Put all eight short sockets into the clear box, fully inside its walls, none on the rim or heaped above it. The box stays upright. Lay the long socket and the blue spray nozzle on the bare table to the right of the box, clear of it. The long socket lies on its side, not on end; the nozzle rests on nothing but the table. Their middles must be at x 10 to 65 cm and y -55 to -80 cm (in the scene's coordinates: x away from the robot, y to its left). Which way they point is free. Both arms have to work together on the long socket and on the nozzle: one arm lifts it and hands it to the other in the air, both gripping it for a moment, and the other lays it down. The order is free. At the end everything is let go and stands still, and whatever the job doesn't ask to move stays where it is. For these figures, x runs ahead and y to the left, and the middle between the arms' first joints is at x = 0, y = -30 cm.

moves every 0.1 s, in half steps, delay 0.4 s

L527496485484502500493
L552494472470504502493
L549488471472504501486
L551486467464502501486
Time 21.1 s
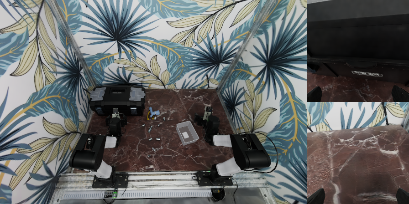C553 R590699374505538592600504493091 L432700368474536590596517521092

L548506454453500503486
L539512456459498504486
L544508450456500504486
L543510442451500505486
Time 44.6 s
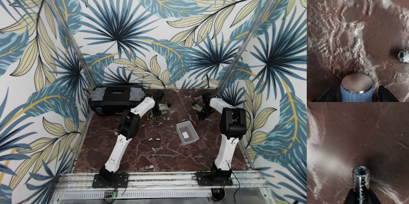C553 R594722374500600502585499552015 L508720386514597519521516404057

R502500499499500498518 L503506503502498499493
R500498500500500500518 L503506500502498499493
R501498502500500500515 L502508499500498500486
L500506497500498500486
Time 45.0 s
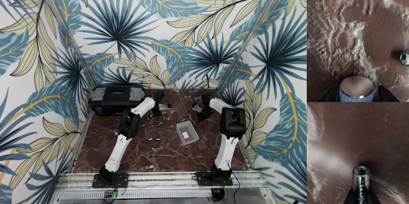C553 R594724372500600499585500552015 L508721387515597519521516404057

L500500500500498500486
L498500501500498500486
L498498501500498500486
L498498501500500500486
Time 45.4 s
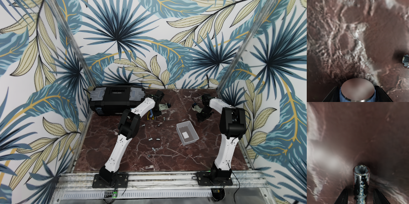C553 R594724372500600499585500552032 L508722387515597520521517404039

L500498500500500500493
L500498500500500500493
L500498500500500500493
hold
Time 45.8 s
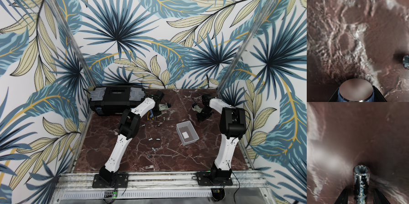C553 R594724372500600499585500552032 L508722387515597520522516404036

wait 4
R499466498504496507500 L506462498499498496490
R499432498507492515500 L510426497496496493490
R496412501515486527500 L517414496493488480490
R494394502524482535500 L523418496487482466490
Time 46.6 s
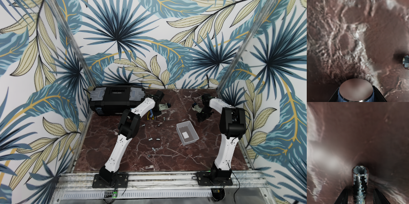C553 R594724372500600499585500552032 L508722387515597520522516404036

R479394503529476541507 L524440482478478461490
R462404501530474545507 L525434484477476457490
R436426496530470545500 L535424491478476453490
R420442492530470548500 L542422491478476450490
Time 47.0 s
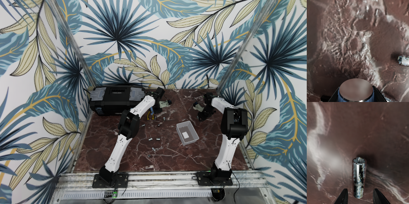C553 R596717372492600502583505555032 L510714388520596520527514405036

R410454493532472547500 L548420488477478449490
R408456503537474547500 L551422488474478448490
R404454508545474546500 L552416490474478448490
R401452511547474546500 L554414493473478450490
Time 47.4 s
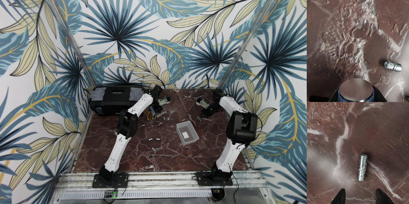C553 R591706372473595513575512565038 L513709387534593512541497409036

R401448513549476545500 L552424490468480451490
R402446518552478545500 L551430488467482452490
R404444516553478544500 L548442485463484453490
R406442517555480546500 L548450485460486453490
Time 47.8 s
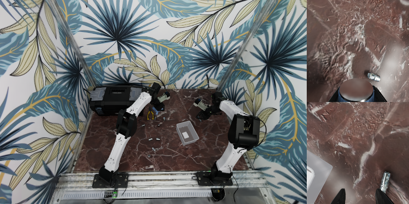C553 R581705371456588520567517573038 L518703386549587507549479416036

R408438518555482546500 L551446488460486453490
R409436517555484546500 L550440491460488453490
R408432515556484544500 L551432496463488453490
R409428514557486546500 L551430496463490453490
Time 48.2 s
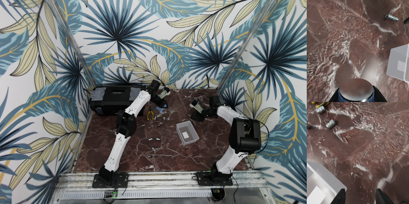C553 R569703370439574529556515581038 L524695385565576502553458426036

R435430516547490536500 L537442494473494462490
R442428515547490534500 L536444496475498464490
R446430514544492531500 L533450496476500465490
R444442503540490529500 L533452496477500467490
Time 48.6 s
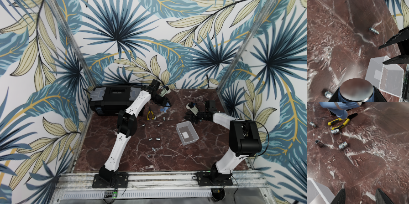C553 R556702371426556537549508587038 L530691383577564495550435442036

R457456499531492524500 L526458496485502473490
R464460501527494522500 L523460496486502475490
R469464498524494519500 L520464493488504476490
R466466494523494517500 L520466493487504479490
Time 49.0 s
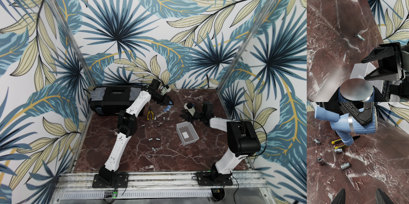C553 R548696373418539543546498589038 L535686383584553491544422455036

R469470492521494516500 L519462492490506479490
R472470492520494514500 L518460493493506480490
R474472491519494516500 L519462494493506480490
R474474491519496516500 L517464496493506480490
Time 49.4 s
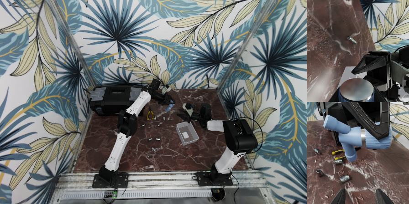C553 R544694374415528545545493589038 L537684384588546489540416464036

R480476488515496511500 L516468494497506481490
R487478490512496508500 L513474494500506484490
R494476492511498507500 L509478492501506486490
R494480492508498506500 L509470492504508486490
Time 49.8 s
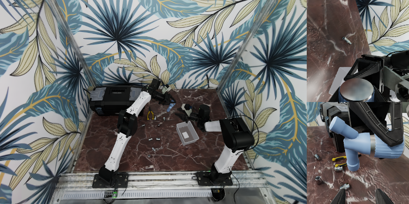C553 R540692374414521546545489589038 L538682384590542488537412470036

R494484492507498505500 L508464491505508488490
R494486490504498505500 L508458491507508486490
R494490490 L508462494508506488490
R496492493 L505468496508506491490
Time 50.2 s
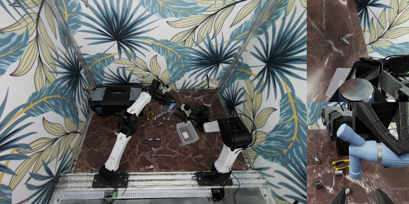C553 R539691374413517546544487589038 L539683384591540487535410474036

R497490497 L502476496506504495490
R499492498 L502480496
R499494498 L500490497
R499496498 L500494497
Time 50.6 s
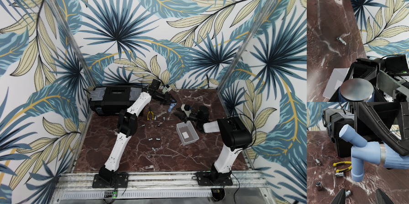C553 R538691373412515546544487589038 L540681383592536486531409472036

R499496498 L499496496
R499496498 L499498496
hold
hold
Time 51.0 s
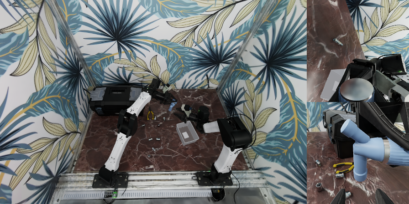C553 R538690373412514546544487589038 L540679383593534485529409470036

hold
hold
hold
hold
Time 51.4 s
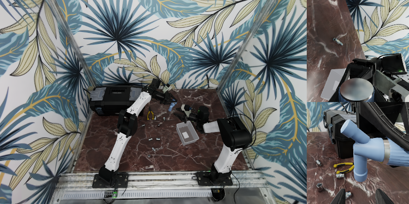C553 R538690373412514545544487589038 L540679383593534485529409470036

L498506501
L500508503
L500508503
L500508503
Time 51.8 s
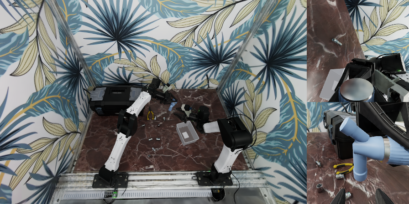C553 R538689373412514546544486589038 L540677383593534485528409469036

R484502509502496499500 L500506503
R470502515502492499500 L500506503
R463502521503490500500 L500506503
R468508524502492499500 L500506503
R476520521 L500506503
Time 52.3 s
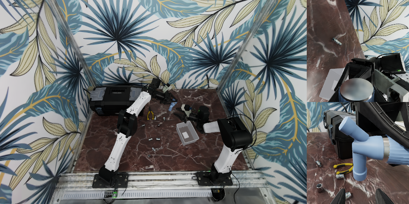C553 R538689373412514545544486589038 L540677383593534485528409469036

R479520518 L500506503
R479516518 L500506503
R483516520 L500504503
R490516519 L501504502
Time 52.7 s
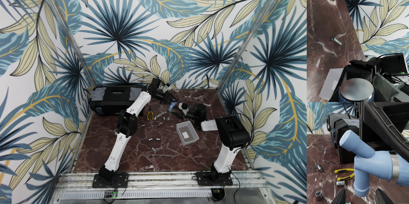C553 R532688374410513541539485591038 L540677383593534485528409470036

R491518521 L501504502
R490518522 L501504502
R488518523
R493518519
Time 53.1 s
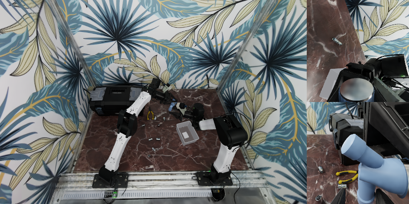C553 R529688375409513539537485592038 L540677383593534485529409470036

R497516518
R501516517
R501516517
R501516517499504498493
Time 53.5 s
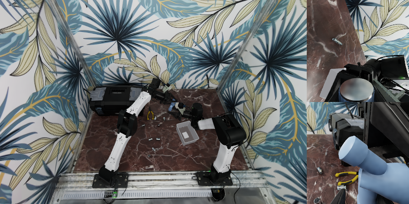C553 R527688376409513539537485592038 L540678383593535485529409470036

R500516516499504498493
R500514513499504498486
R501506507500502500486
R501500504501502502486
R500500500501500502487
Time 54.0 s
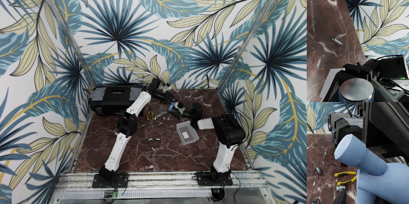C553 R527690377409514540538485591032 L540678383593535485529409470036

R499500498501498502488
R499498498500498500493
R499498498500498500493
R500498497500498500493
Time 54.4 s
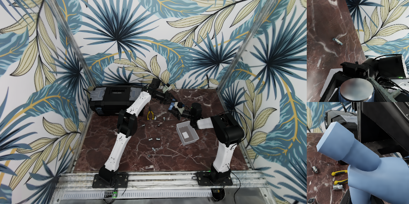C553 R527690378410514541539485591022 L540678383593535485529409470036

hold
hold
hold
L500498500499500498518
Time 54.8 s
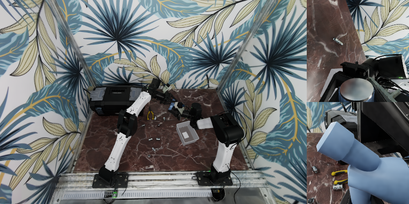C553 R527691378410514541539485591021 L540678383593535485529409470036

L500498500500500500518
L500498500500500500513
R501494502 L499502496
R501494504 L499508496
R501494504 L499508496
R529494491500502494490 L472510489501502507500
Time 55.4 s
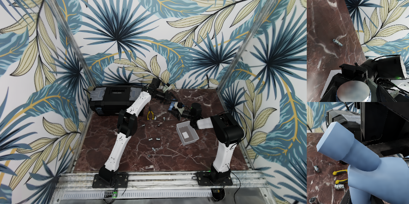C553 R527691377410515540538487591021 L540677383593534486529410468052

R557494480497502487490 L448510482505502512500
R568494471496502483490 L434510478507502515500
R578496465492502472490 L429504466517504523500
R581494465492500462490 L424504463529504531500
R561502467491498468490 L437504469526504528500
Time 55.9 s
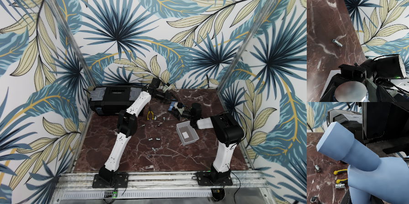C553 R529692377410517540538487592021 L539680382592536484530410468052

R560520459483496465490 L445510460530508532493
R566534454476496460490 L447516456533510535493
R554530459479498466490 L453516461527508532490
R564522458480500462490 L454514458530512532494
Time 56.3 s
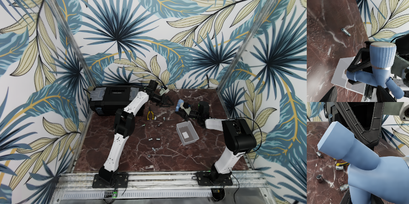C553 R542689374415530542539484591021 L531683377588545483537415463052

R570524453479498457490 L454516452533514535500
R557520459482498463490 L460514456526512530500
R567518456480498462490 L455514454529514534500
R573522451478498458490 L451516455530516535500
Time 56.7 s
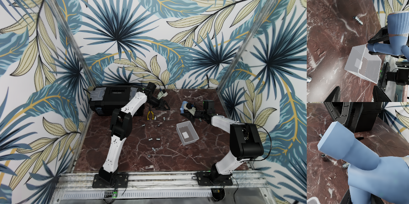C553 R550692370420545539537487592021 L526687372581557485545423454042

R560516457480498464490 L455514462526514530500
R568514453480498462490 L455516459527516532500
R574516448478498458490 L451520455528518536500
R560510454481498466490 L453516461524516532500
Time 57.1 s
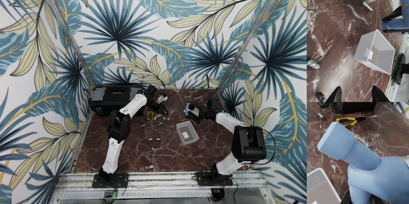C553 R559695367430562535535488593021 L521692365572568486551435443041

R568512453480498462490 L453514461526518533500
R574516448478498458490 L448518460527520535500
R562512455480498464490 L452514465522516532500
R570516453479500463490 L452516462523518533500
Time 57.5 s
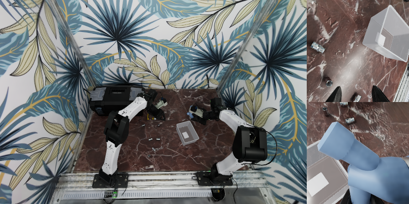C553 R570698363442576529534489594021 L517697358560579486554448434041

R575520449477498457490 L449518462525520536500
R562516455480498464490 L452514465520516533500
R569522454478500461490 L449514465521520534500
R575528449475500458490 L446518464521522537500
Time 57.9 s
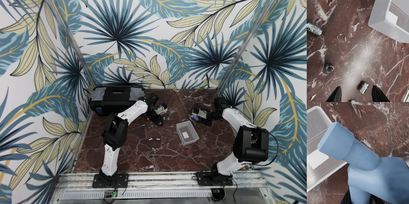C553 R580700359458588523532490594021 L512701351546588488553462424041

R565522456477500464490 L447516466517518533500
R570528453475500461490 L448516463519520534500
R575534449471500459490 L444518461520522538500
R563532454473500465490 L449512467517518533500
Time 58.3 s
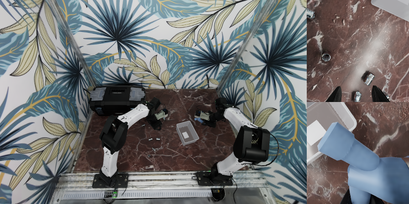C553 R589703355473595518531491594021 L508706345534594490551473418041

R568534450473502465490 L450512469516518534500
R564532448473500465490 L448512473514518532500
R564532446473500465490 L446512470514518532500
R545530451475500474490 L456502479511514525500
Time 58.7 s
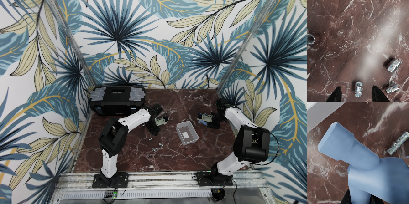C553 R600707352493599511531492595021 L502711336516598492544486411041

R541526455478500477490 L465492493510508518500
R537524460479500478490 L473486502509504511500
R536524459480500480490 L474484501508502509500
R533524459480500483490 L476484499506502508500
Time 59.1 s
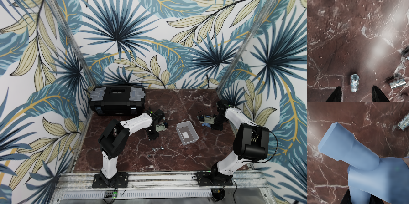C553 R607709349506600505531493595021 L499715332505600494538493408041

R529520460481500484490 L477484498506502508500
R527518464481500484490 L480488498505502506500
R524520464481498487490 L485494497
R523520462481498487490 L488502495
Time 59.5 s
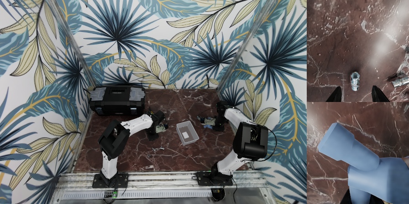C553 R612711347515599501532494595021 L497715332502600496537496407041

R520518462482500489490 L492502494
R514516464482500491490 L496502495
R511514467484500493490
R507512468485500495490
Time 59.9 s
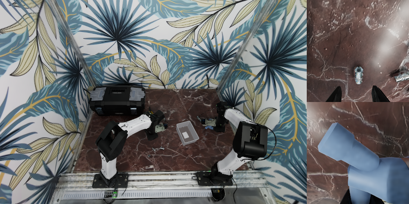C553 R615712346521598499532494595021 L496713333501600500536500407041

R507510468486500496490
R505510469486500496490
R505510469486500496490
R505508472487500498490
